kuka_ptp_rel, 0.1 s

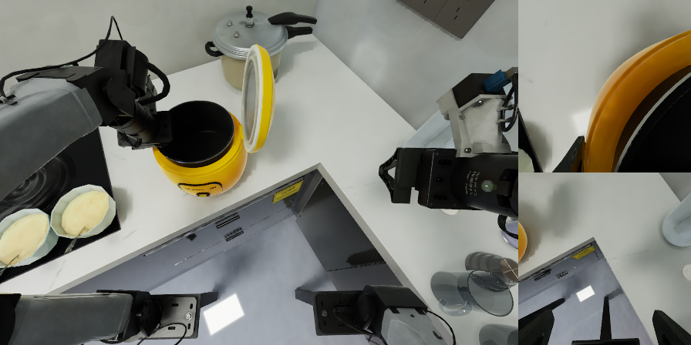R joints -3 53 74 -77 0 0, 202 -239 285, 55 -2 -83, -4 -100 -1, 92. L joints -3 91 72 -48 -7 -10, 369 230 147, 38 11 -92, 15 -99 -5, 30. Camera 61 1 562, 46 -2 -89, -2 -100 1

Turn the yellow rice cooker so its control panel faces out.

R: GRIP(92.0)
L: PTP_REL {A1 0.28, A2 0.87, A3 0.98, A4 -0.08, A5 0.68, A6 1.79}
L: GRIP(0.3)
